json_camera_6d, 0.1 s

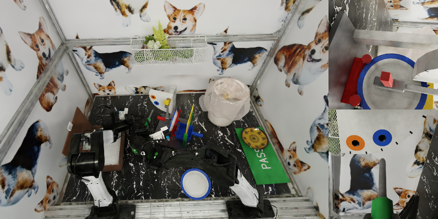R -83 65 825, 2 -73 68, 17 67 72, 18. L -125 59 931, 83 -24 50, 20 -72 -66, 42. Camera 894, -1 -63 -77
{"right": {"position": [-0.083, 0.065, 0.825], "rotation": [0.984, -0.101, -0.144, 0.174, 0.672, 0.719], "gripper": 0.018}, "left": {"position": [-0.125, 0.059, 0.931], "rotation": [-0.520, -0.653, 0.551, 0.199, -0.720, -0.665], "gripper": 0.042}}

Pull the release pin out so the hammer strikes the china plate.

{"right": {"position": [-0.082, 0.067, 0.824], "rotation": [0.985, -0.097, -0.144, 0.172, 0.673, 0.719], "gripper": 0.000}, "left": {"position": [-0.125, 0.059, 0.931], "rotation": [-0.520, -0.652, 0.551, 0.199, -0.720, -0.664], "gripper": 0.044}}
